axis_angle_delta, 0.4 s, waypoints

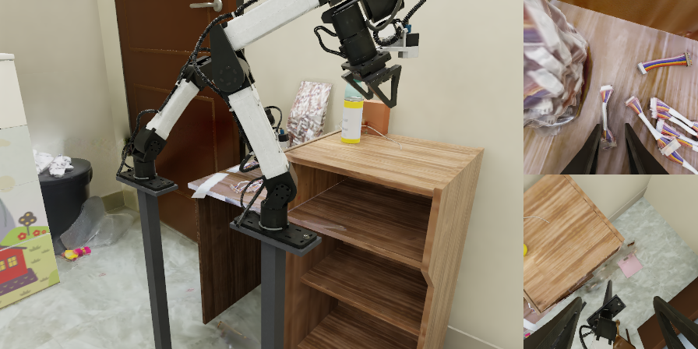R 135 -415 394, 37 -31 -88, -64 -77 0, 94. L 452 102 43, 12 -55 -83, -96 -28 4, 31. Camera -644 -741 523, 73 59 -35, 63 -77 0

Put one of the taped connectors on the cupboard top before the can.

right rotation: 0.84 0.54 -0.01 0.1
left position: 0.8 0.0 -3.3; rotation: 0.00 -0.65 0.76 1.8; gripper: 3.0
